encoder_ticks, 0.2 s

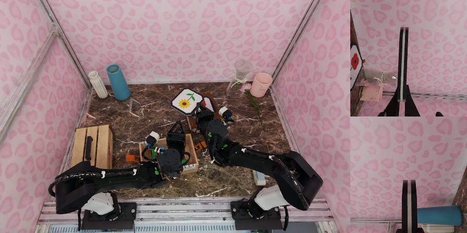R joints 43 84 41 42 31 89, 369 -74 261, 98 21 -2, -1 -1 -100, 12. L joints -70 82 42 41 -61 -93, 262 14 271, 99 -15 0, 1 5 100, 43. Camera -136 20 940, 55 1 -83, -1 -100 -2
2539,2998,2518,2522,2399,3057,12,1256,2978,2521,2510,1358,993,43

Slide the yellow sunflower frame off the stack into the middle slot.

2539,2998,2518,2522,2399,3057,0,1281,3017,2531,2524,1385,996,44
